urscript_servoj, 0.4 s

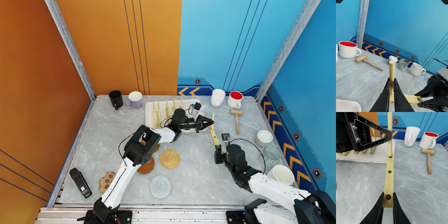R joints 24 65 17 17 13 7, 306 -206 89, 85 14 -50, 17 -99 1, 17. L joints -37 144 97 51 49 -25, 424 -177 147, 7 -100 4, -92 -5 38, 8. Camera -129 51 874, 65 0 -76, 0 -100 0
servoj([0.4241, 1.1356, 0.2880, 0.3007, 0.2255, 0.1231]) # right
rq_move(207) # right
servoj([-0.6466, 2.5098, 1.6911, 0.8858, 0.8477, -0.4438]) # left
rq_move(233) # left

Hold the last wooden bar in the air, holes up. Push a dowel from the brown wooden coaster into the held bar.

servoj([0.4220, 1.1353, 0.2865, 0.3022, 0.2209, 0.1193]) # right
rq_move(255) # right
servoj([-0.6437, 2.5492, 1.6896, 0.8952, 0.8458, -0.4314]) # left
rq_move(255) # left
